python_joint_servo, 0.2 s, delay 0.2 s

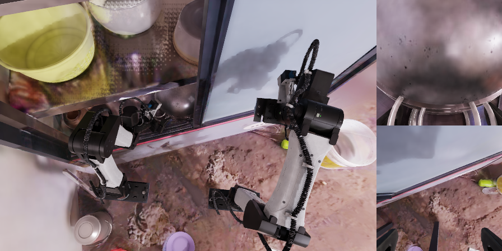R joints -14 77 99 -85 -7 -11, 274 -276 315, 46 0 -89, -2 -100 -2, 94. L joints -4 109 22 55 32 16, 357 116 22, 68 -58 -45, -63 -78 4, 94. Camera 0 -30 889, 33 2 -94, 9 -100 1
right.servo_j([-0.237, 1.351, 1.721, -1.477, -0.118, -0.191])
right.gripper.move(0.094)
left.servo_j([-0.064, 1.911, 0.389, 0.967, 0.559, 0.273])
left.gripper.move(0.094)

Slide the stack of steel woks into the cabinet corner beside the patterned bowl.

left.servo_j([-0.127, 2.016, 0.626, 0.880, 0.629, 0.299])
